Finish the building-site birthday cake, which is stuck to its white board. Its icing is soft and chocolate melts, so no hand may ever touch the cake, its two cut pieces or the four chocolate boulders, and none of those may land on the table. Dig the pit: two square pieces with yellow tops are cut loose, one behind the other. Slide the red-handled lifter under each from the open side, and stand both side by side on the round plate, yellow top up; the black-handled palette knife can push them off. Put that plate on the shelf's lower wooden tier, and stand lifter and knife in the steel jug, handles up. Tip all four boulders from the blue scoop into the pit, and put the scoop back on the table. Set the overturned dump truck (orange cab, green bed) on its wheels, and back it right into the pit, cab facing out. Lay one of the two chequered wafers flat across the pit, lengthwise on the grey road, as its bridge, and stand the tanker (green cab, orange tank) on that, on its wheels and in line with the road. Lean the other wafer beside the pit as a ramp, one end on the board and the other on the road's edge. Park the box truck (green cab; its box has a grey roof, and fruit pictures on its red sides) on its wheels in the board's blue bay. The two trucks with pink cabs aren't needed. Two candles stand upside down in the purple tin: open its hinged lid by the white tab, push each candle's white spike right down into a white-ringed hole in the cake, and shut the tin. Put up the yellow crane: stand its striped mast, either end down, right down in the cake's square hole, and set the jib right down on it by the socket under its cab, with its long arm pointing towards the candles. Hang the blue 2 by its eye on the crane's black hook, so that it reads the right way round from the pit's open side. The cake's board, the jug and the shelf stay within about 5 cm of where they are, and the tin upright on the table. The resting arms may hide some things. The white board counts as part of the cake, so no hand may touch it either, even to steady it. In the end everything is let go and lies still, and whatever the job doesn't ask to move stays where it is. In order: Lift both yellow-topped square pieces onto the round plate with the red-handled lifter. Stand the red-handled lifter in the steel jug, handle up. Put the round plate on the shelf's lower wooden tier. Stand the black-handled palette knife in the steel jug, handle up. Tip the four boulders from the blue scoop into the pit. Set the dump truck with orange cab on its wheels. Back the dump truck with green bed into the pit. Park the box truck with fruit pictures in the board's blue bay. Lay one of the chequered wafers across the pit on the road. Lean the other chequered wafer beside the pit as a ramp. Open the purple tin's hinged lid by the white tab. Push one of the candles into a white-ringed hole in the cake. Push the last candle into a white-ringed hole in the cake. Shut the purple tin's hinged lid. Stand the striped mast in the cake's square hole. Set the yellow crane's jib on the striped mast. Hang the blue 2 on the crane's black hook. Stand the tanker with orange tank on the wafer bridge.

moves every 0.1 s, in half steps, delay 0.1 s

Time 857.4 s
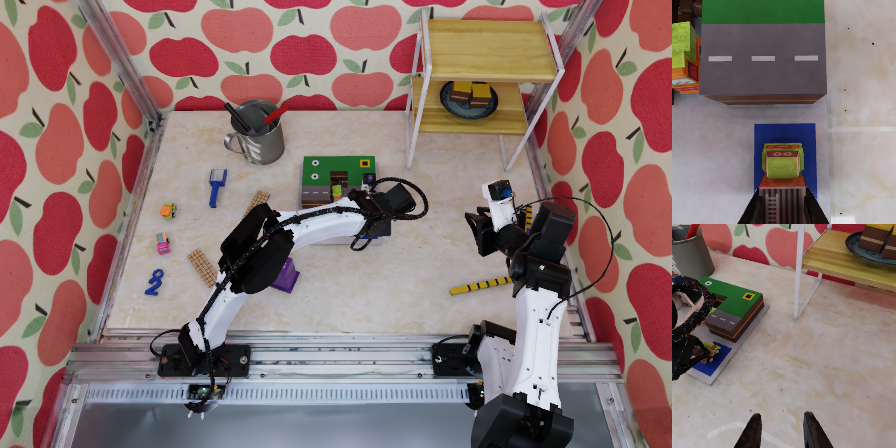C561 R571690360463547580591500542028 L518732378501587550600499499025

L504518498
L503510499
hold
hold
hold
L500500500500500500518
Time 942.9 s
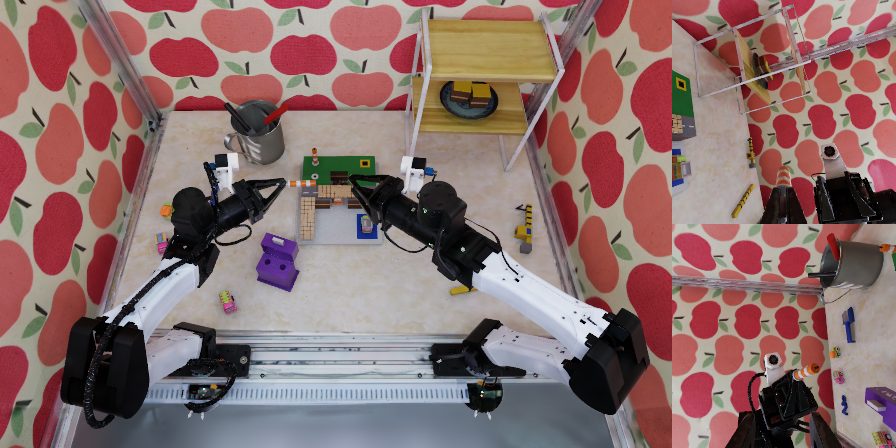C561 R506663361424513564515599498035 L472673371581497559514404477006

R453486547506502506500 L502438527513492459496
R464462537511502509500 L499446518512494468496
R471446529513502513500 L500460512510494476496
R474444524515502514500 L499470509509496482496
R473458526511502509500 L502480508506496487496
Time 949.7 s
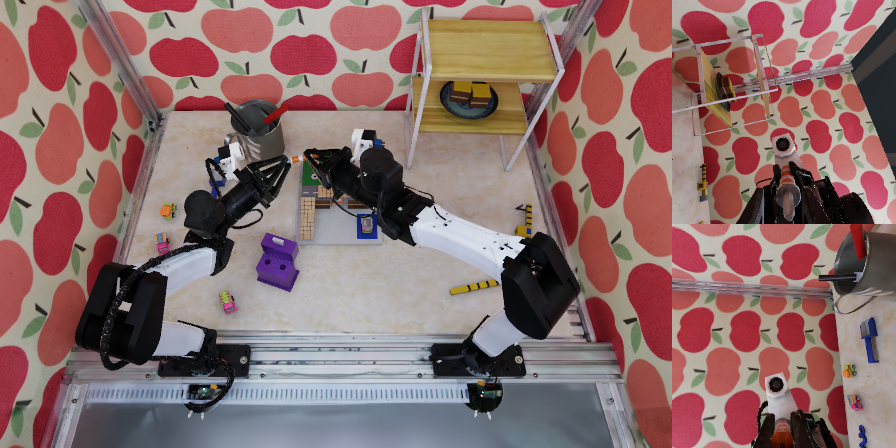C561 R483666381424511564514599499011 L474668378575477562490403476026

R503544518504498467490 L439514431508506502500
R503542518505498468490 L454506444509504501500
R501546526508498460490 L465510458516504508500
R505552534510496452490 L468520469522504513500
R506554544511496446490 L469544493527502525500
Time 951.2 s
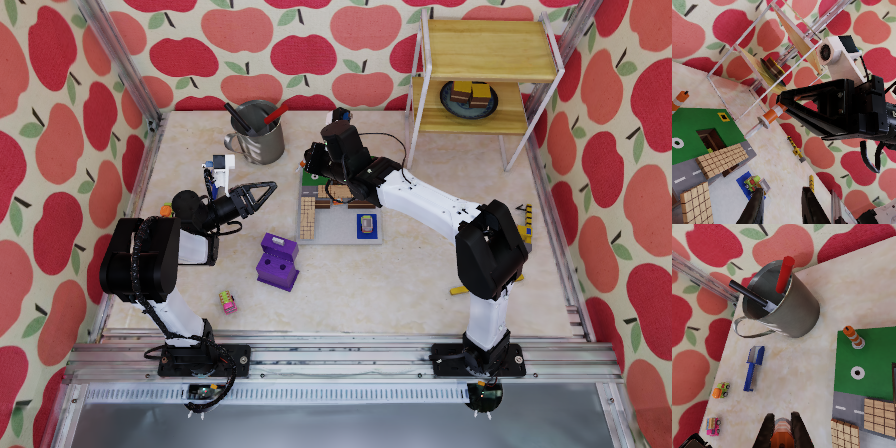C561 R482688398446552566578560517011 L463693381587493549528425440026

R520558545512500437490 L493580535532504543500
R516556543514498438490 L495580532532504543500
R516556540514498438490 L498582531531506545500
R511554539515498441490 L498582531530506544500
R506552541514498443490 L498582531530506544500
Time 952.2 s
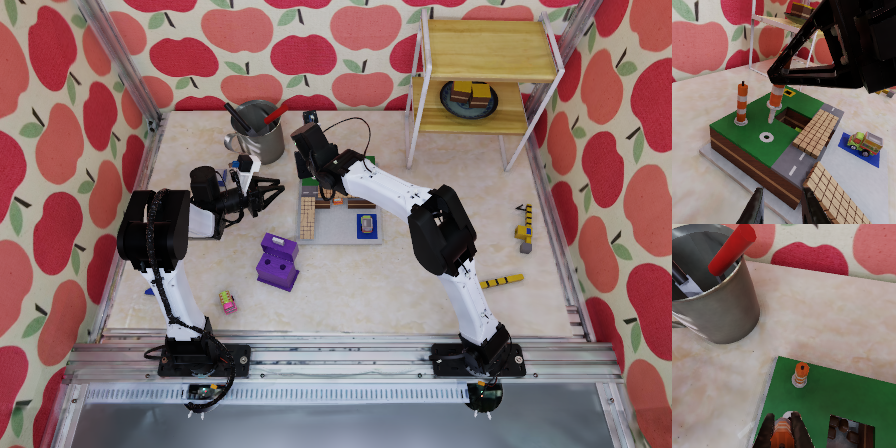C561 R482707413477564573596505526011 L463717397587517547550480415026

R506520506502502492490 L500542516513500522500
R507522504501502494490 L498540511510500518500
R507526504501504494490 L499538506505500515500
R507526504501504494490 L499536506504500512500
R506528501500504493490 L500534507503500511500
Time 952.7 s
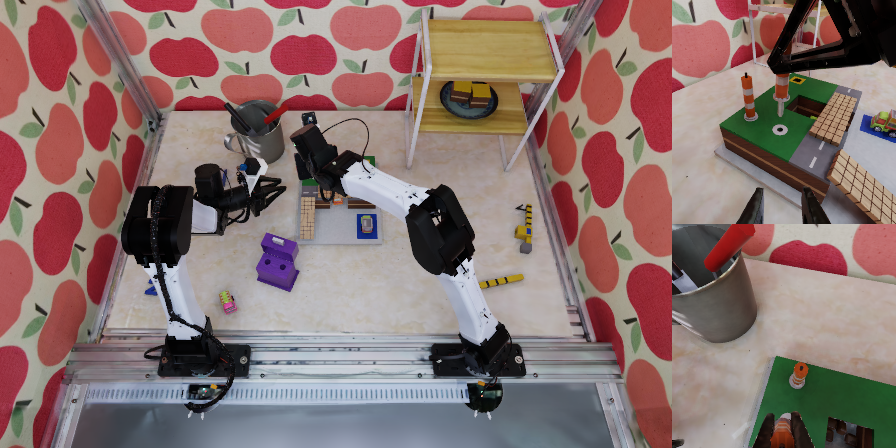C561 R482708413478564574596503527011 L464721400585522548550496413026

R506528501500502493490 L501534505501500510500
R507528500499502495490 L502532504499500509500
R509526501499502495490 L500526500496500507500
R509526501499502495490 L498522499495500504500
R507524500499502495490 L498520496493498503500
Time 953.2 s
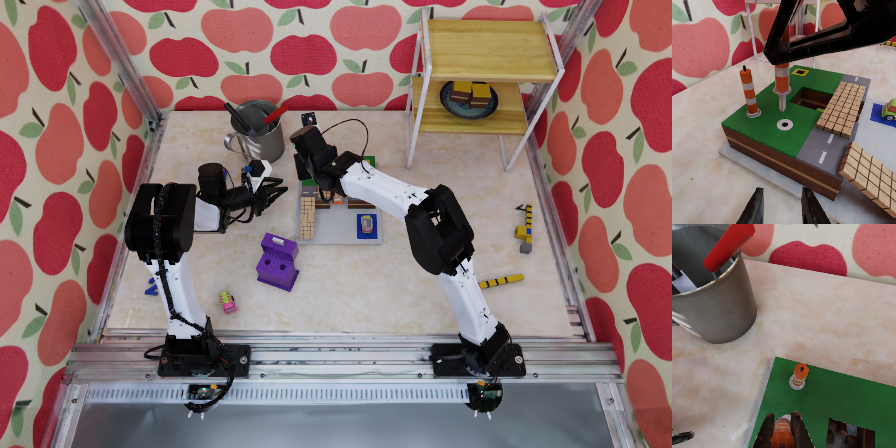C561 R482709414478564574596502527011 L464724401584524548549502413026

R507520500 L498520496493498500500
R504512500 L498520496491498499500
L499520495491498499500
L498516496493498500500
L498510496494498499500
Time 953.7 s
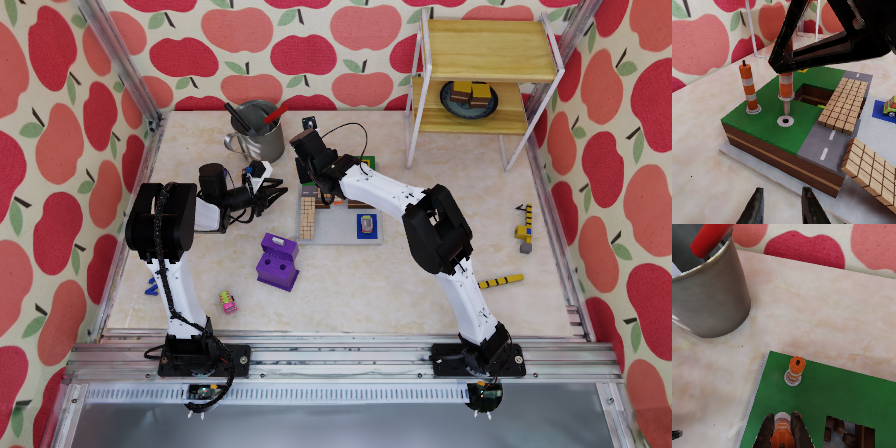C561 R483712414480565574597500526011 L464725401584525548549502413026

L498508496
L499506495
L499506495
L499504497
L499502497
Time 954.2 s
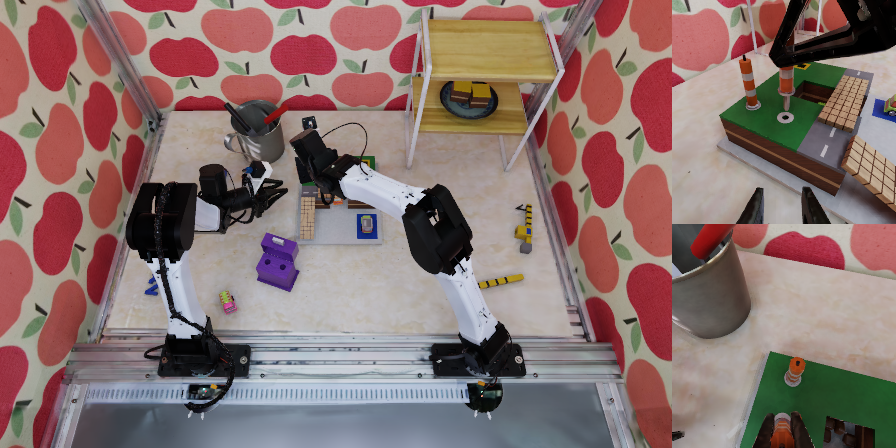C561 R483712414480565574597500526011 L464726401584526548549500413026

hold
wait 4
R499504502
R498510503
R498512503
R500518504
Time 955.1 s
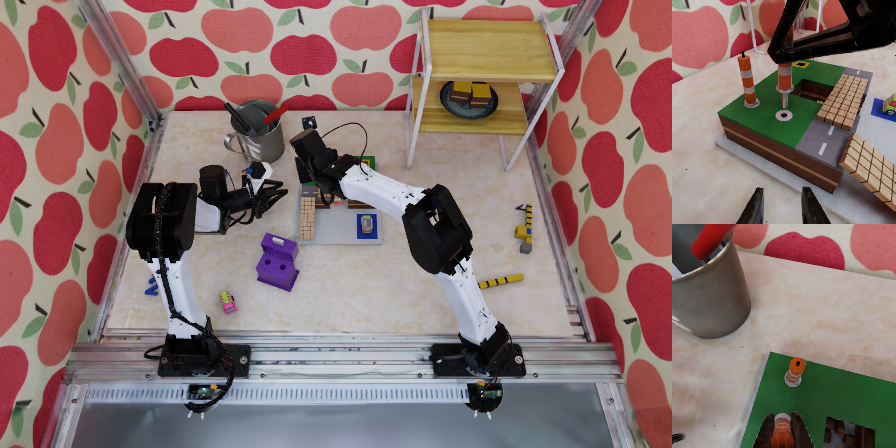C561 R482712414480564574597500526011 L464726401584526548549499413026

R501524503
R502528501
R500528500497500498490
R500522500
R500514500
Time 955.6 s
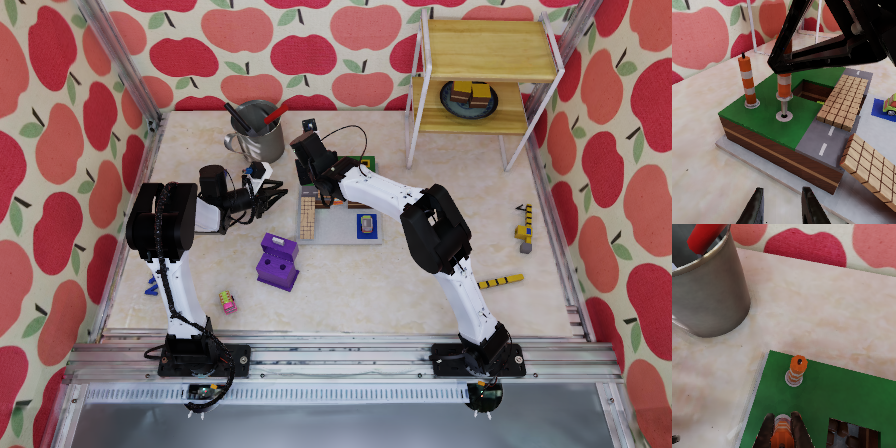C561 R482714414480564574597500526011 L464726401584526548549500413026

R500508500
R500508500
R500508500
R500506500
R500506500
R500506500
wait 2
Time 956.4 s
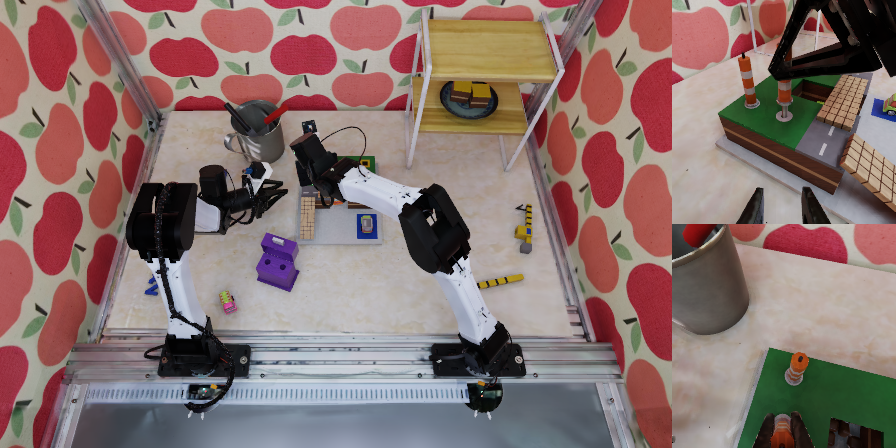C561 R482715414481565573597500526011 L464726401584526548549500413026

hold
R497508501
R496514502502500501490
R499518502
R500520500
R502516501
R499512502
R499514502
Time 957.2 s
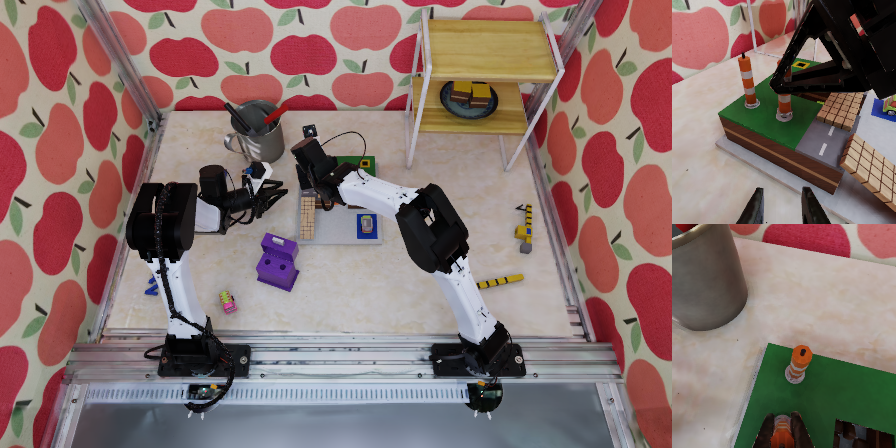C561 R482719414480565574597500526011 L464726401584526548549500413026

R500510500
R502506501
hold
hold
R500502500498500499518
R501502498498500499518
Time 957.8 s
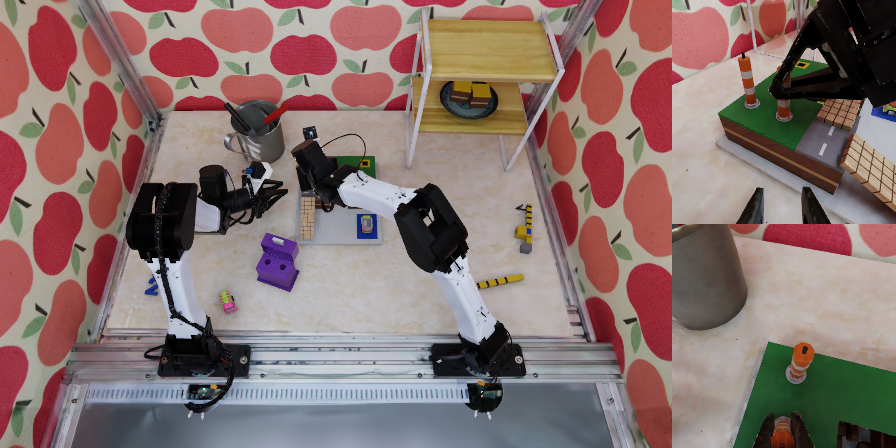C561 R482720414480564574597500526012 L464726401584526548549500413026

R500502500498500499515
hold
hold
hold
R507484485497500498500
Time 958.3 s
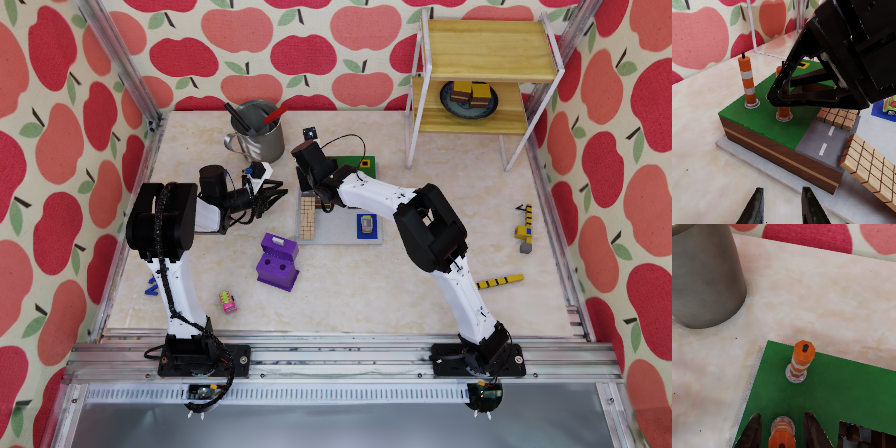C561 R482721414480565574597500526028 L464726401584526548549500413026

R513472471496500495500
R519446458496502495500 L498502492488496509500
R522418448 L493502484476490516500
R531390441500510507500 L492488474468486525500
R539380439502516513500 L495470466467484531500
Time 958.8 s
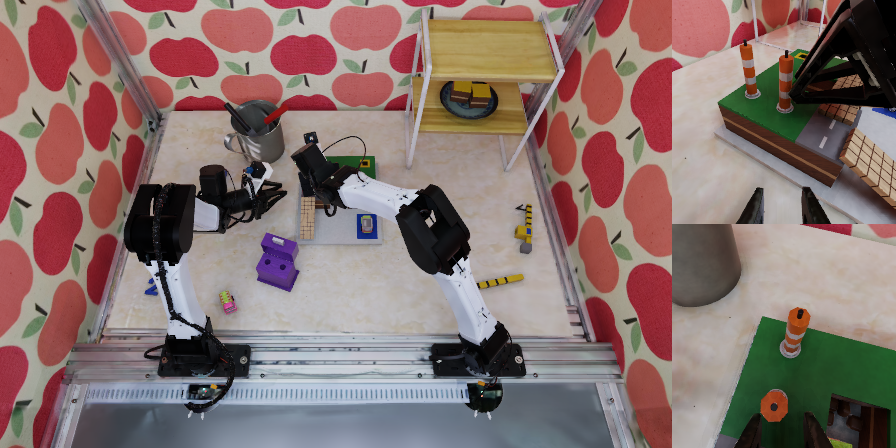C561 R485721409483569570596497527028 L463727400582532548552496415026

R565410443495526516500 L496468460465484535500
R581446446491534515500 L493472461463484534500
R582476454488534512500 L489482468467484531500
R583492452486534512500 L487484467468484530474
R589492453486536512500 L489480461471484529474
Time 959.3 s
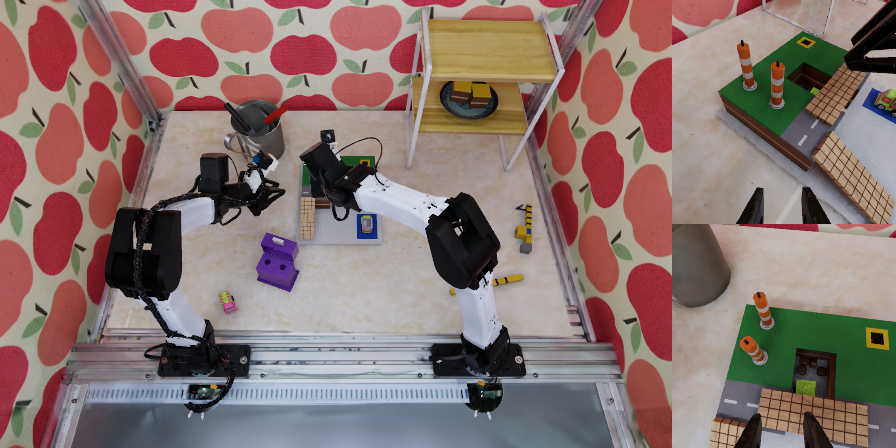C561 R494711398487572568599505514028 L463718394570553548561493421018

R591488454487536513500 L491472462474486528492
R591482454489538514520 L494468456476486528500
R590482452488536516520 L493470449476484528500
R586488451487534513511 L495478443476484528500
R587492449485536514500 L493480438476482528500
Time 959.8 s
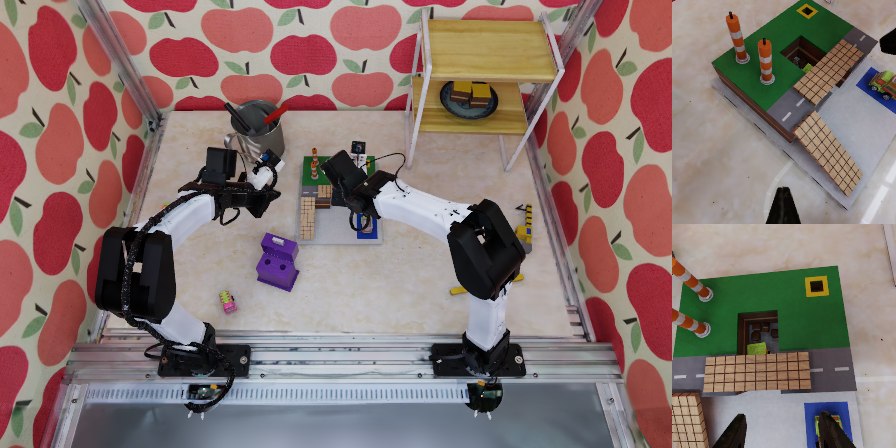C561 R507713391495577563599510496047 L463714388558568545567493426000

R586496447483534513500 L492478437476482528500
R581500446483532513500 L490478440477482526500
R584502443482532515500 L492474439477482526500
R583502440482534515500 L492474439479482527500
R577502442482532515500 L494476440479482527500
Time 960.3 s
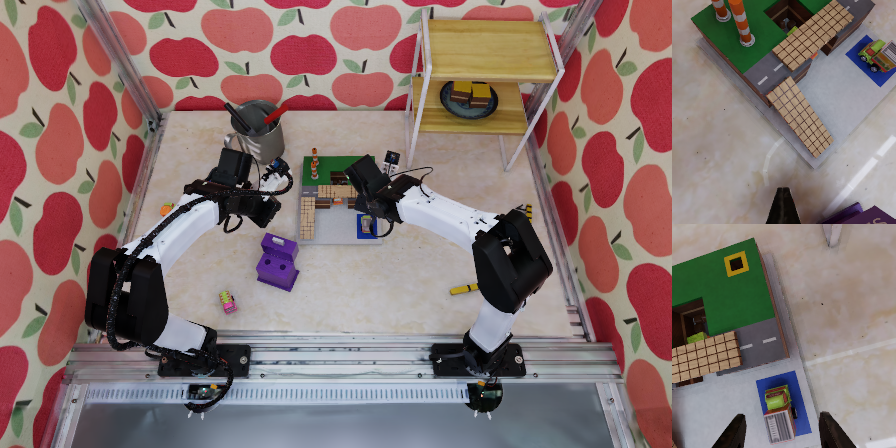C561 R524715382503584555595514473047 L464711375542583538573495432000

R578504440480532514500 L494476440480482525500
R579506438480532514500 L493476438480482525500
R577510439481530512500 L492476439480484525500
R579510435478530513500 L496474449485486521500
R577510434478530513500 L499476460488488516500
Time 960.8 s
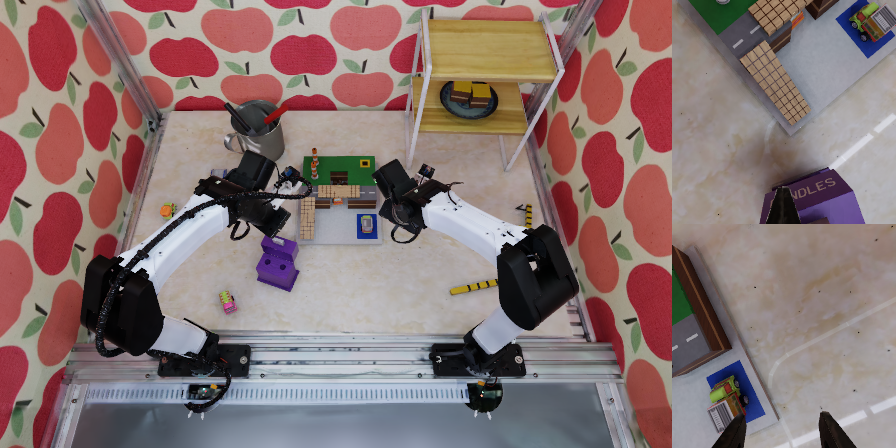C561 R539717374507589545587517453047 L467708365528591530577498436000

R573510437479528511500 L502478466490492513500
R575512433478528513500 L497482477494492510500
R574512432477528512500 L494486487496494507500
R571512433477526512500 L489490491497494505500
R569512432477526512500 L490490494498496503500
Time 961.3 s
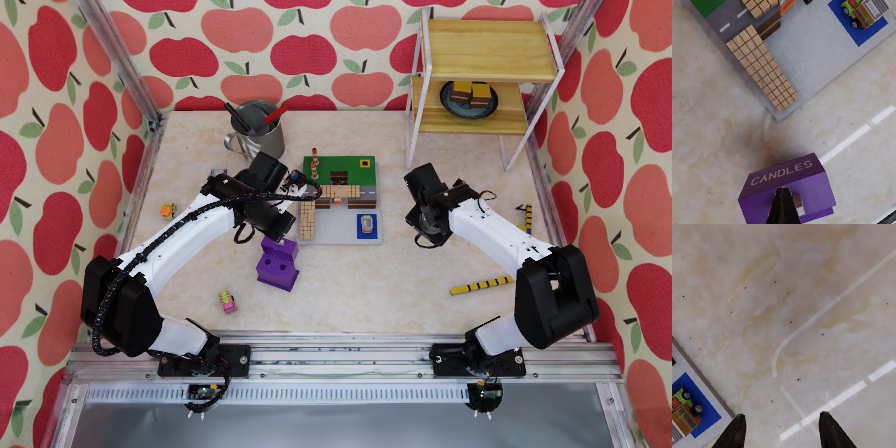C561 R554720366509594534575517436047 L469706360523594527579499438000

R571516429477526512500 L491490495
R567516431477524512500 L493490496
R567514431477524512500 L494490499
R566514430477524512500 L496490500
R562514432478522513500 L498494499
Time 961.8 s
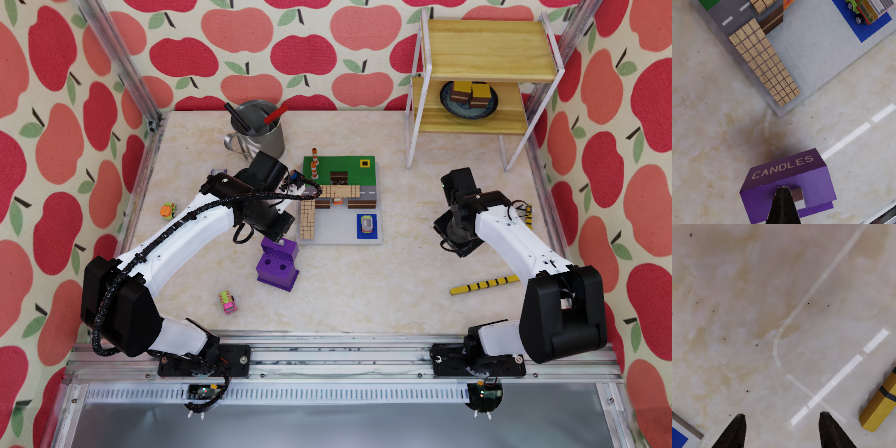C561 R569722358508597523559514420047 L468706360521594526579499439000

R562514432478522513500 L498496499
R564514433478522513500
R558512439479520511500
R556512438479518511500
R547512442481516512500
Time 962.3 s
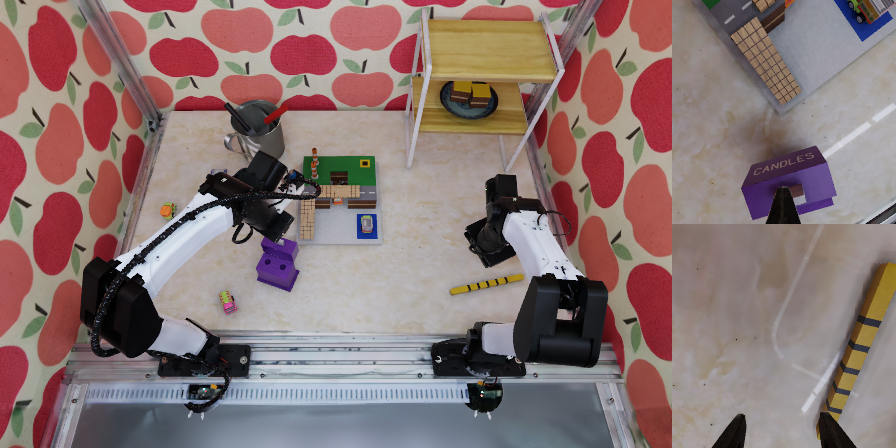C561 R585724351506599513541509409047 L467705359521594526580499440000

R542514441481516512500
R530514446481512512500
R512514453482506510500
R506512459485504510500
R504510463485504510500
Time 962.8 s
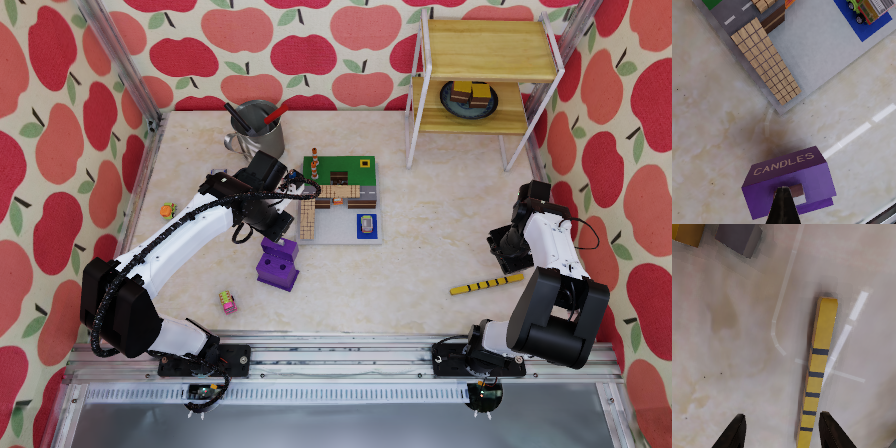C561 R595726346505600508529506405047 L467705359521594526580499440000

R507508462485506510500
R504508463487506511500
R502504466488504509500
R502502469490504508500
R501504471490504508500
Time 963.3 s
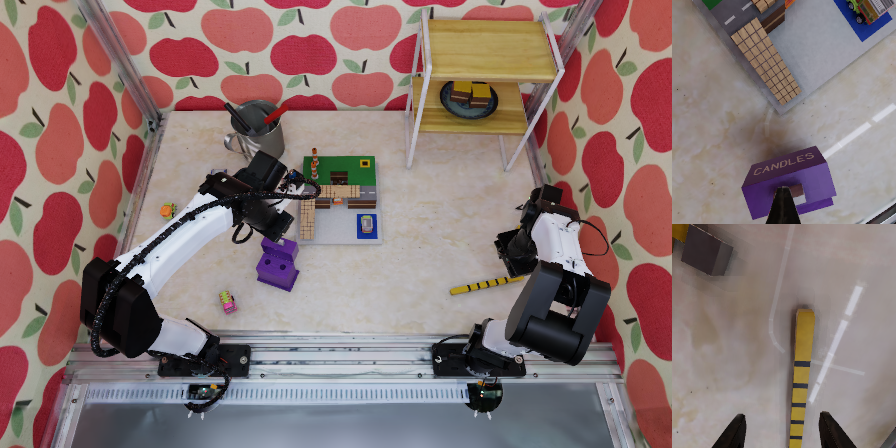C561 R599727344503600505524504403047 L467705359521594526580499440000

R499502471490504508500
R494502475490502508500
R487500478490500508500
R486500480490500508500
R486498480493500508500
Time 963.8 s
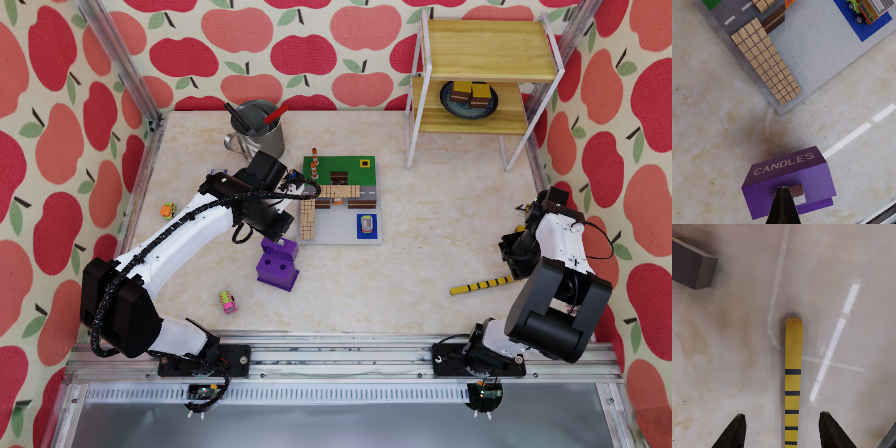C561 R601728342503600503522502402047 L467705359521594526580499440000

R486496480493500508500
R489496484494500506500
R493496489
R496496495
R498496499
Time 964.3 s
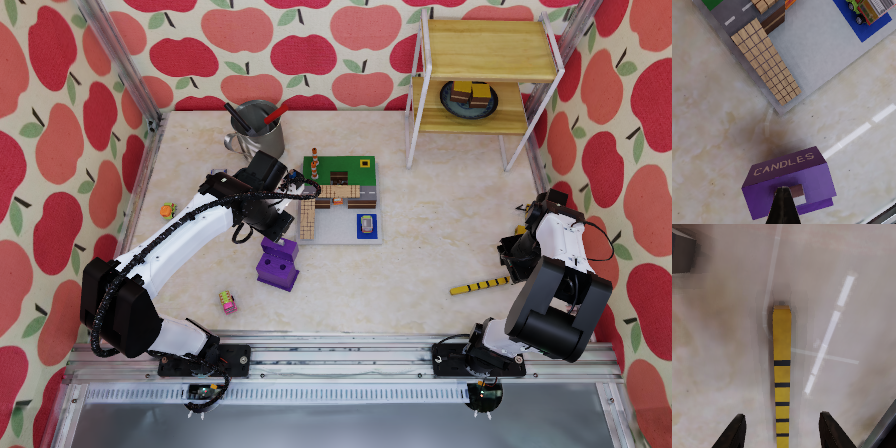C561 R600728340500600499522500402047 L467705359521594527580499440000

R501496503
R502496504
R502496504
R502496504
hold
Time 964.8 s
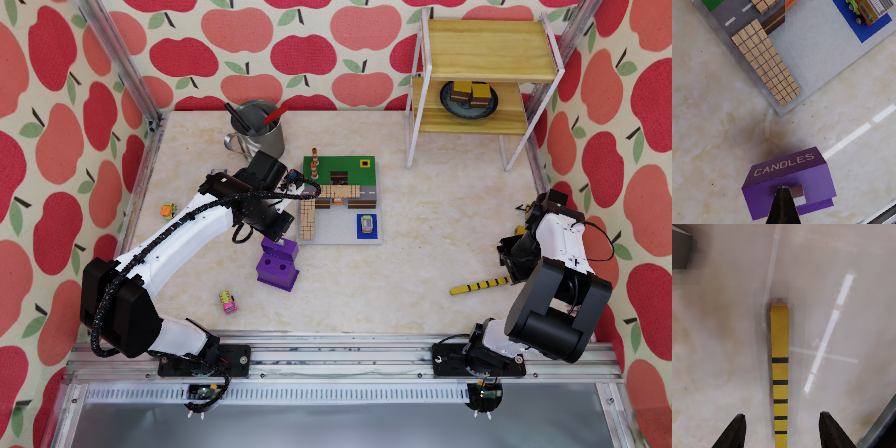C561 R599728340499600499522499402047 L467705360521594527580499440000

hold
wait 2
L501518505503498499500
L504534509505496499500
L500548504502494501500
L494560494495494504500
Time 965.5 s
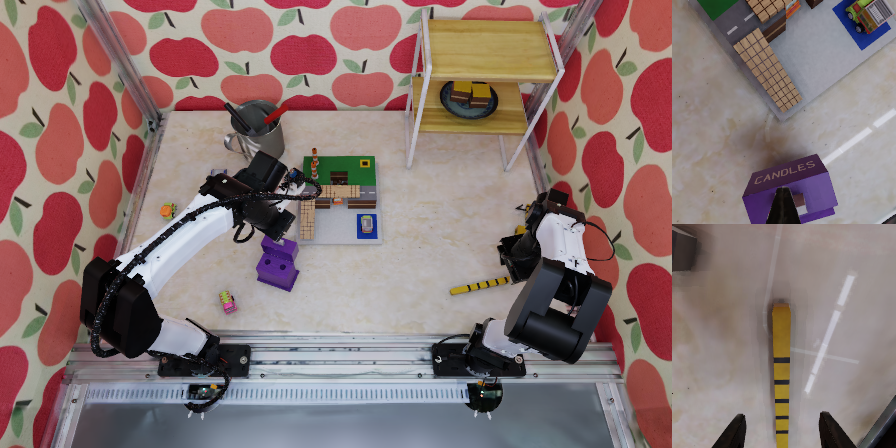C561 R599727340500600500522500402047 L468706361522593529580500440000

L495544492495496504500
L497534493495496504500
L497526493495498504500
L495526492495498504500
L495526490494498506500
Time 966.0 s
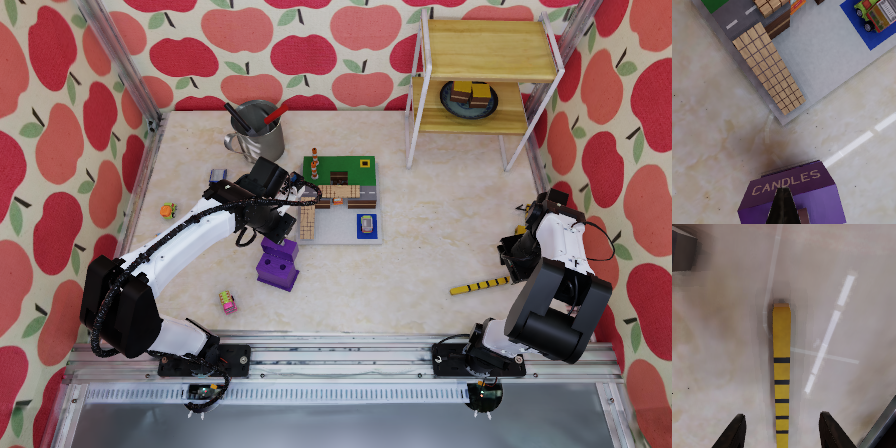C561 R599727340500600500522500402047 L468709361522593530581500441000

L493528489494498506500
L489524479492498505500
L484520472492498505500
L483508466495500504500
L482496461
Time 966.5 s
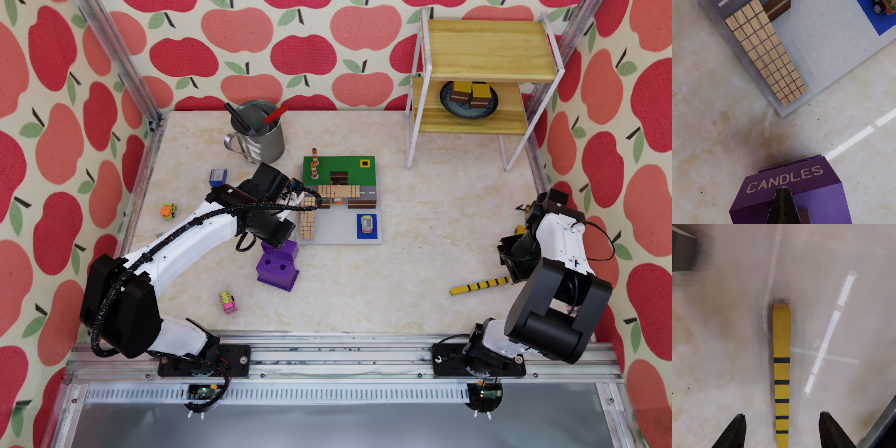C561 R599727340500600500522500402047 L467713359520594528582500442000

L480492455
L480492453
L480496453
L478500452493498503500
L479506450493498503500
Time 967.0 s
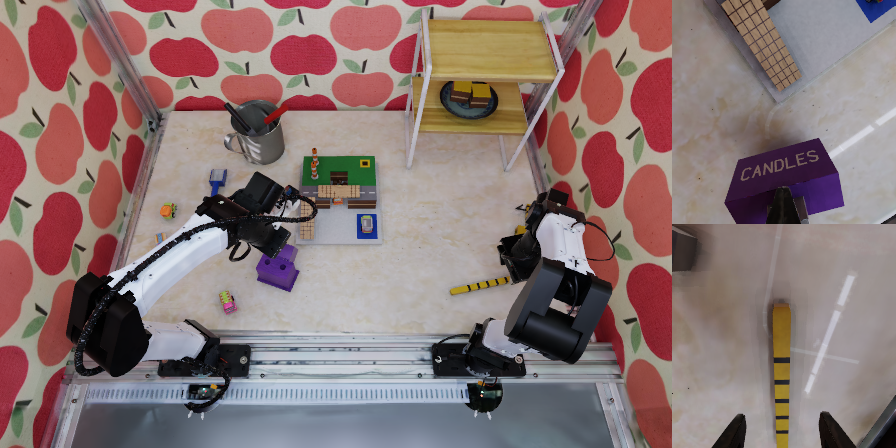C561 R599727340500600500522500402047 L465711353521593529581500442000

L476508451
L478512452496498502500
L479514454
L481516458
L483518462
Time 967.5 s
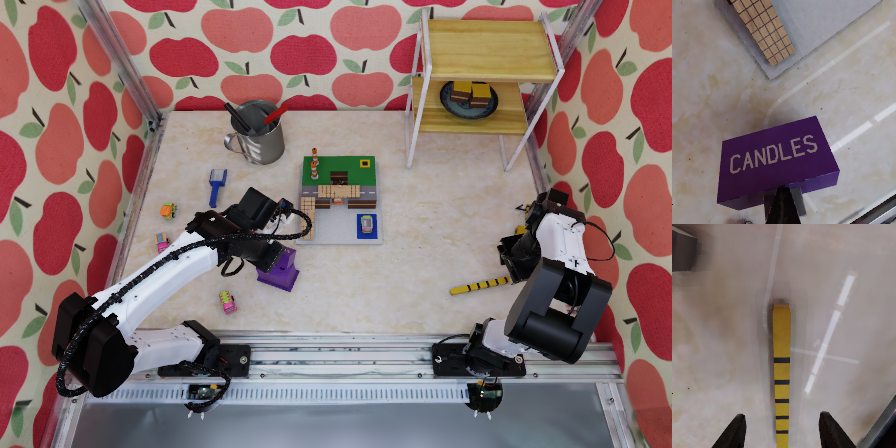C561 R599727340500600500522500402047 L462713346521593529582500442000

L484524465499500502500
L485528467
L487520478
L492516486
L495512490
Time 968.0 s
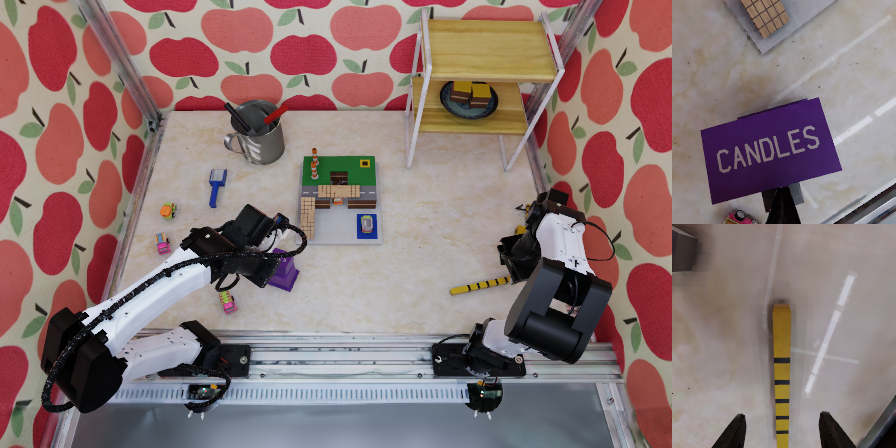C561 R599727340500600500522500402047 L460717340520594528581500442000

L495514490
L495514490500498500500
L495508492
L495510492
L495510492500500500500
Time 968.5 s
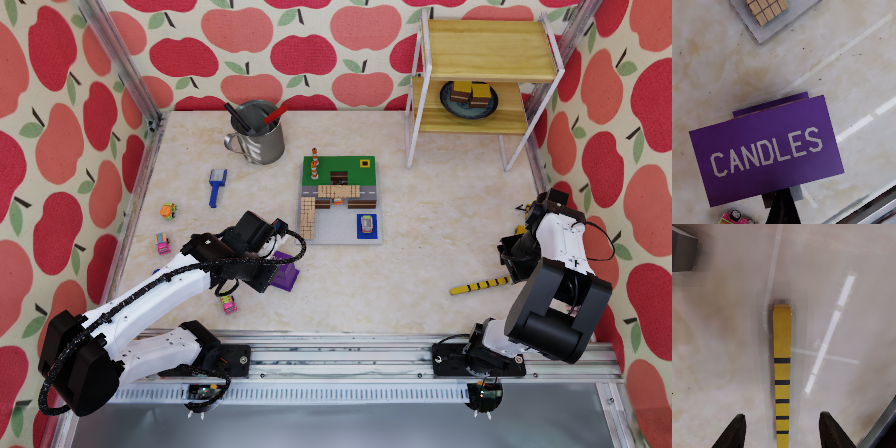C561 R599727340500600500522500402047 L459719338520594528582500442000

L495510492
L497504493
L498504496
L498504496
L498504496
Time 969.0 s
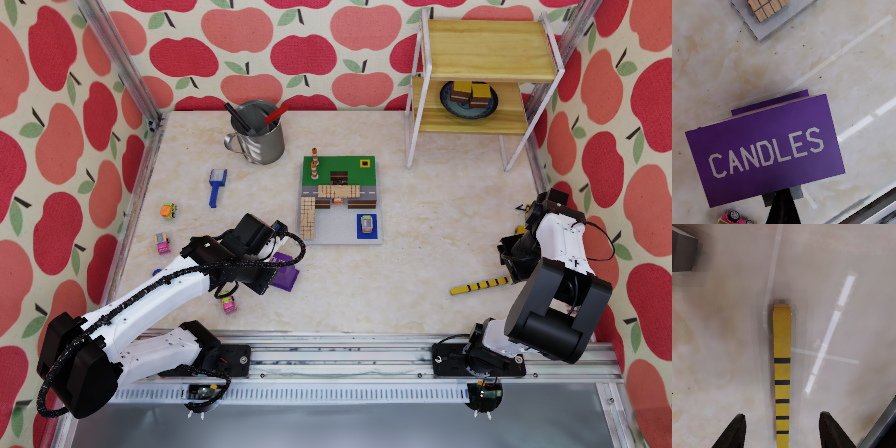C561 R599727340500600500522500402047 L459720337520594528582500442000

L498504496
L498504496
L498502496
L498502496
L498504496
L498502496
L498504496
L498502496
L498502496
L498502496
L498502496
L498502496
L498502496
L498502496
L498502496
L498502496
L498502496
L498502496
L498502496
L498502496
L498502496
R503524507503500499500 L491488488496500502500
R504544512507500497500 L488476481495500504500
R503558514507500497500 L486468477495500504500
R498552503 L497462493
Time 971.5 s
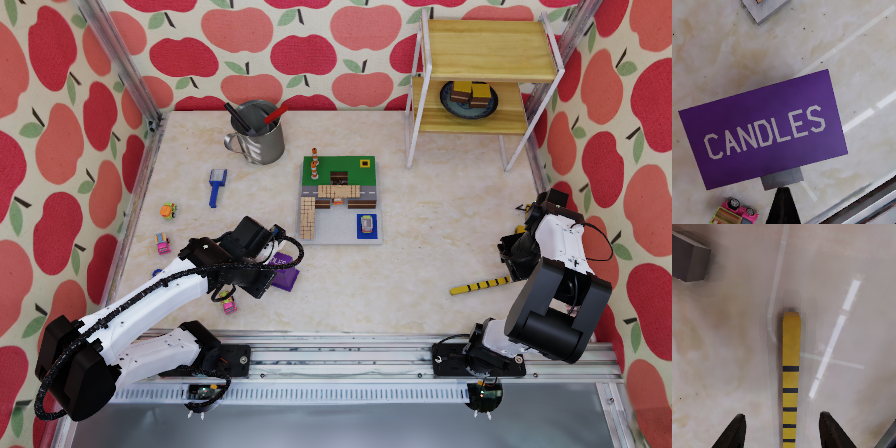C561 R600728342501600503522503402047 L457721335518595526581500442000

R497546501 L512448512509498494500
R497540498497500501500 L518444520513498489500
R494542491493500503500 L522444522516498489500
R491542488493500503500 L521446524516498489500
R491532488493500503500 L519454526515498490500
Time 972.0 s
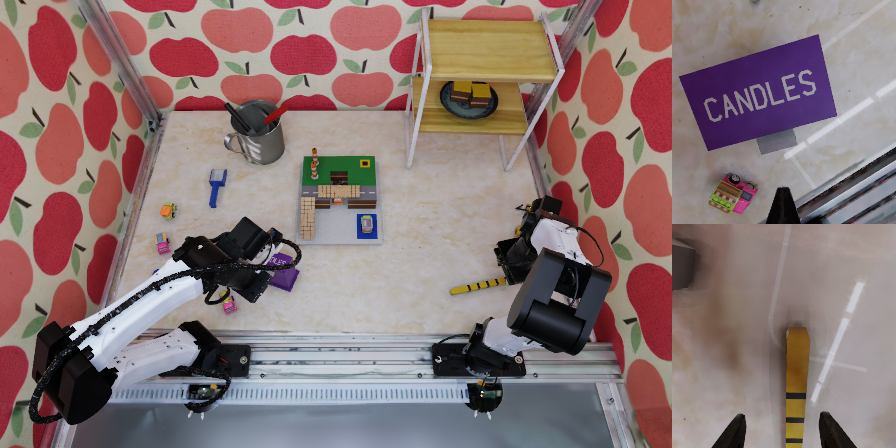C561 R601736343502600504522503402047 L455717330515596522581500441000

R490530485493500503500 L518460527515498490500
R490530485493500503500 L517466529515498490500
R488534481491500504500 L517466529513498489500
R487534478491500504500 L519466530515498490500
R488530481491500504500 L519466530515498490500
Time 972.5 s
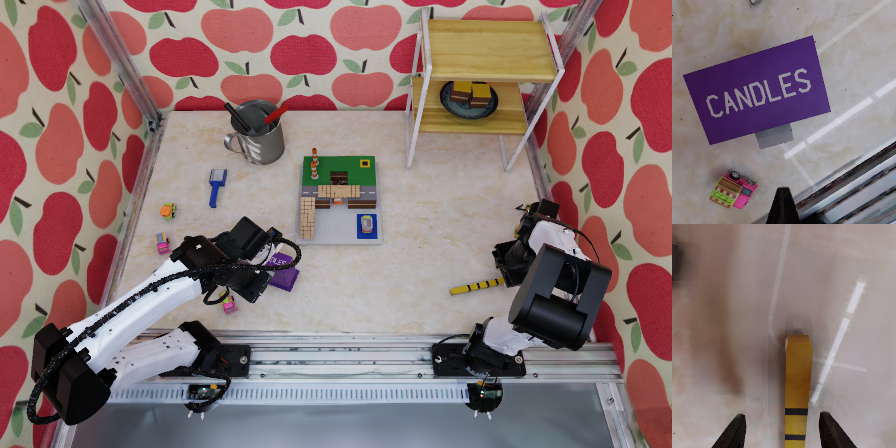C561 R601739342501600503522503402047 L455716330516596522581500441000

R490524482492500505500 L517470526512498491500
R490518485493500503500 L513480522510498492500
R490518485493500503500 L508490514508498495500
R489516484493500503500 L505496508
R489516484493500503500 L502498504
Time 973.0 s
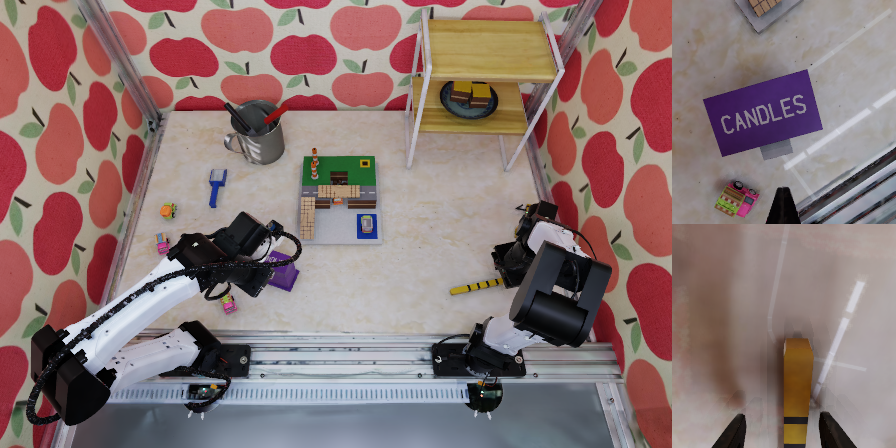C561 R600740342501600503522503402047 L457712333519594527581500442000

R490514485493500503500
R494510491
R498504496
hold
hold
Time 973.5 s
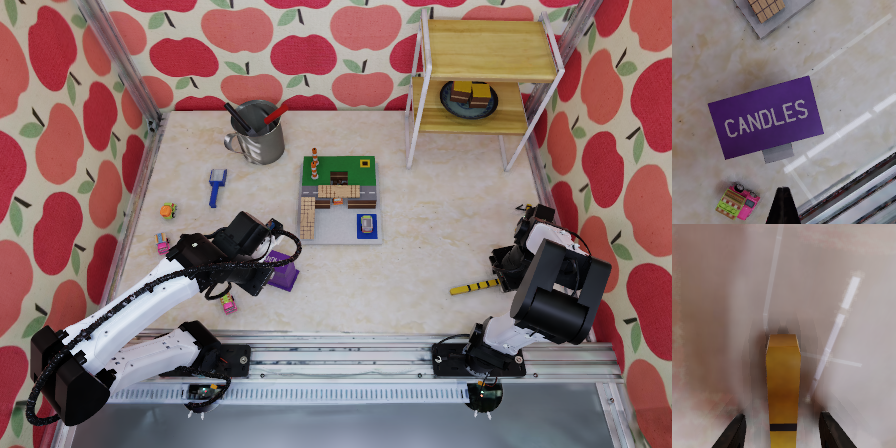C561 R599742340500600500522500402047 L458712334519594528582501442000

hold
R500500500500500500460
R500500500500500500460
R500500500500500500472
R498500499500500500487
R498500499500500500487
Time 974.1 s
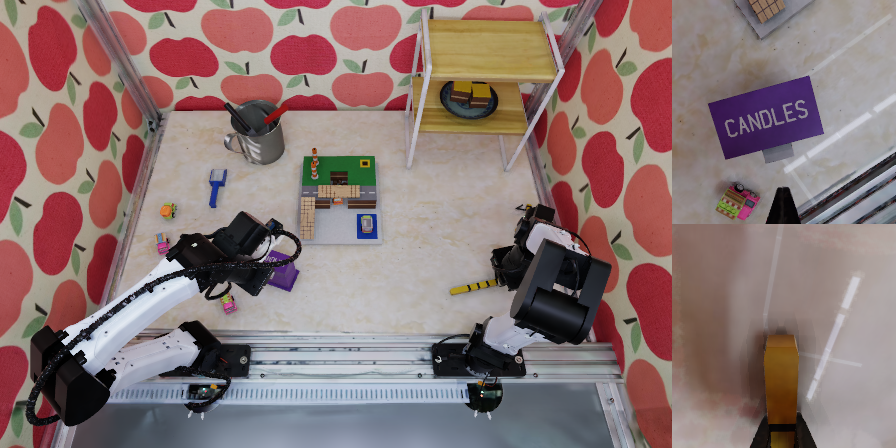C561 R599742340500600500522500402014 L458712334520594528582501442000

R500500500500500500487
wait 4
R499478497497502501490 L513490517504510493500
R497456493 L528478535508518486500
R494434510504500493490 L536468557510524483500
R491416534515496483490 L544458571512526479500
R479418555525492478490 L543456572513528478500
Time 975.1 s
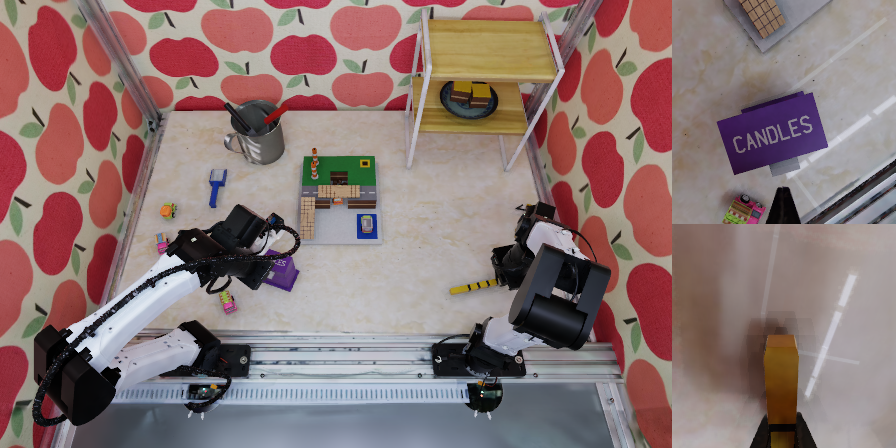C561 R598738340501600500522500402014 L459710339523593530579500439000

R468428560528490477490 L541456567513528478500
R471442552524492479490 L536462552511526481500
R472444558527492479490 L537464551510526483500
R471440567531490476490 L535464551511524481500
R471438567532490477490 L532464552510522483500
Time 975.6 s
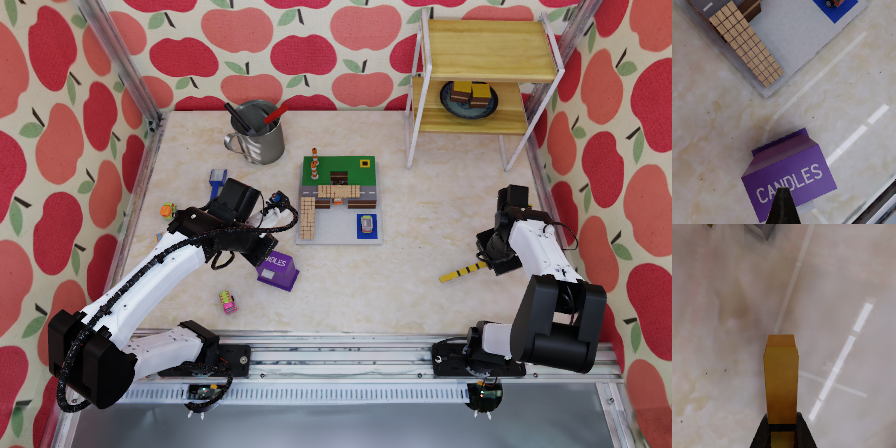C561 R590728348512598513534509406014 L463705349534589531572497431000

R470432577537490478490 L532464552511522481500
R469428582540490477490 L533462553511524481500
R470430580538490479490 L532464552511522481500
R467426583541488478490 L532462552511522481500
R465424584542488476490 L533460553511522481500
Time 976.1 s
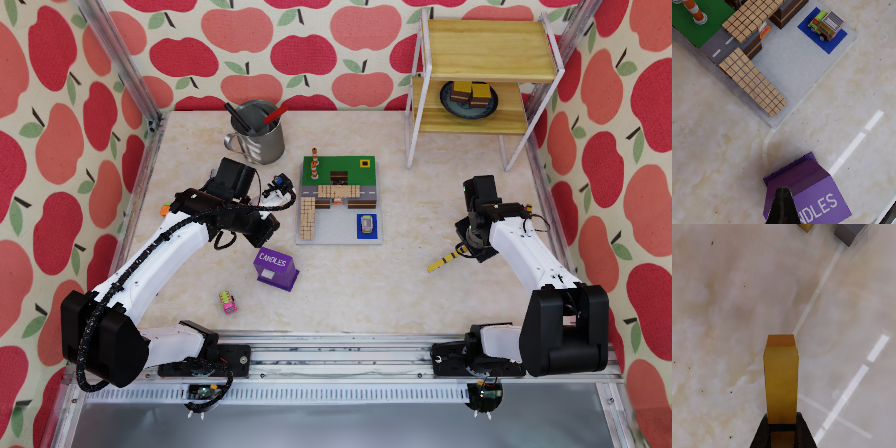C561 R580722358521593529547516413014 L466702359542585531566495425000

R465426582541488478490 L531462549511522481500
R463424585541488478490 L531462554513522482500
R462424587541488478490 L531462554513522482500
R462426582538490479490 L531462554513522482500
R460420586540488480490 L531462556514522480500
